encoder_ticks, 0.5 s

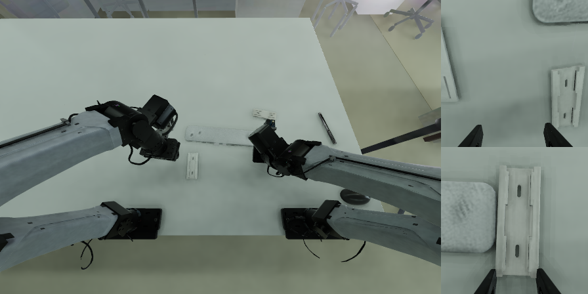R joints 42 85 37 -22 20 42, 250 -166 24, 46 -5 -89, -7 -100 2, 40. L joints -28 85 55 -58 0 -21, 217 193 69, 2 -1 -100, -14 -99 1, 60. Camera 58 2 558, 36 0 -93, 0 -100 0
2524,3016,2467,1795,2278,2522,40,1727,3020,2669,1392,2052,1814,60

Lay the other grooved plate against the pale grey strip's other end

2528,3023,2464,1806,2279,2524,0,1571,3039,2694,1366,2053,1572,61
